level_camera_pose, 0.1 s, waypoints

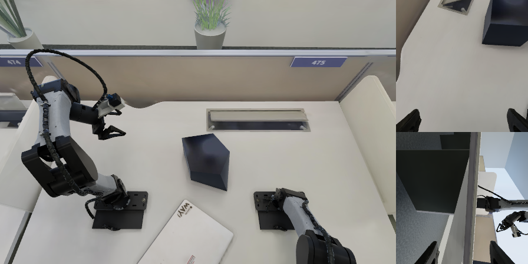R 67 827 -87, -96 14 24, -14 -99 2, 56. L -287 617 411, 63 75 22, 34 -1 -94, 93. Camera 831, 0 86 52, 100 0 0
R517707228404514524486401502056 L428654353563575522534499406093

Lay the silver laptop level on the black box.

R512706229404515524485401502051 L428654353563574522534499406093
